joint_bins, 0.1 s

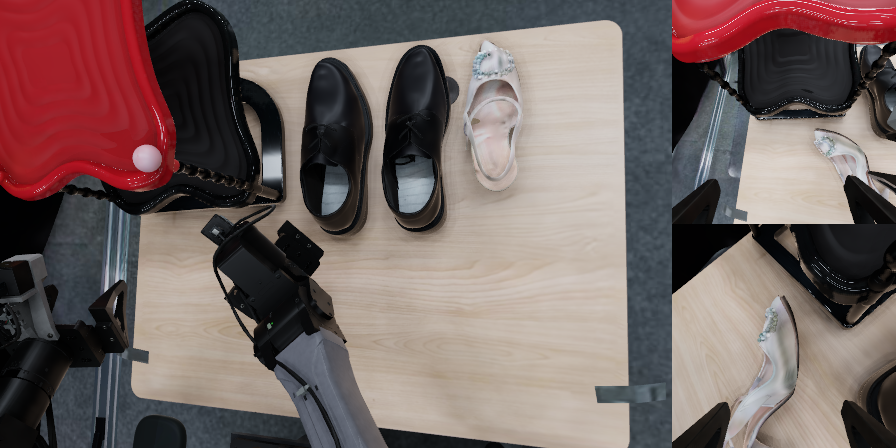R joints 42 105 76 -25 -17 -3, 314 176 126, 22 60 -77, 80 -56 -22, 84. L joints 37 67 79 -58 17 30, 272 329 309, 70 17 -69, 7 -98 -16, 92. Camera 300 -199 867, 9 34 -94, 3 -94 -34

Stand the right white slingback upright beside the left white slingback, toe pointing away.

128 129 128 130 128 128 231 128 128 128 128 128 128 255
